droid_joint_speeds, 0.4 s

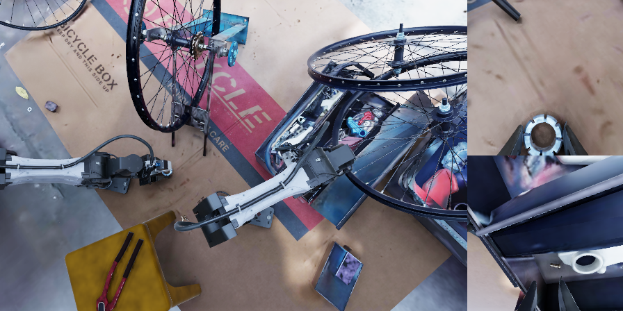R joints -50 77 67 -84 4 -91, 114 -423 154, -9 0 -100, 66 -75 -6, 19. L joints -70 56 11 -6 1 1, 79 40 16, 20 -59 -78, -95 -32 0, 40. Camera 24 -340 1013, 16 15 -98, 22 -97 -11

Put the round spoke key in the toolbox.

[1.35, -0.57, 0.05, 0.13, 0.57, 1.05, 0.79, 0.55, 0.03, 0.12, -0.12, 0.73, -0.55, 1.00]
